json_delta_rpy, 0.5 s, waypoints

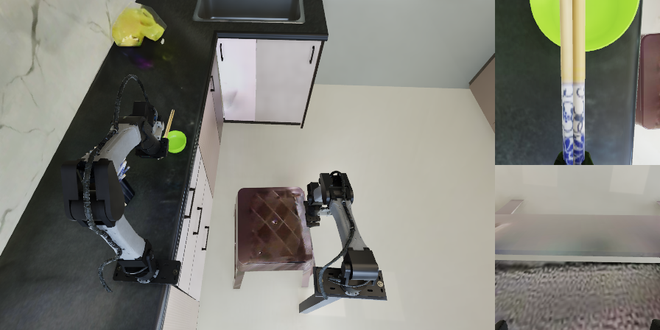R 382 -295 -417, 3 -3 -100, -100 -9 -3, 93. L 372 330 116, 29 2 -96, 1 -100 -1, 10. Camera -158 -16 907, 54 4 -84, 6 -100 -1

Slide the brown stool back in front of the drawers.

{"right": {"position": {"x": -14.9, "y": 11.2, "z": -4.0}, "rotation": {"roll": 1.7, "pitch": 2.6, "yaw": 0.4}, "grip": 1.00}, "left": {"position": {"x": 33.4, "y": -7.7, "z": -38.8}, "rotation": {"roll": -0.6, "pitch": -3.7, "yaw": -0.2}, "grip": 0.00}}
